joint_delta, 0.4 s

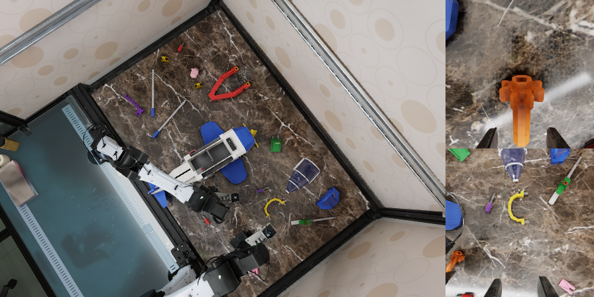R joints -6 65 73 -64 -5 -11, 274 -325 263, 54 4 -84, 8 -100 1, 30. L joints -66 137 115 -60 -6 -35, 227 -142 44, 15 -9 -98, -51 -86 0, 40. Camera 262 -157 1346, 9 12 -99, 81 -59 0

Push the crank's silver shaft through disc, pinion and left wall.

R500500500500500500501 L505526502509513503499
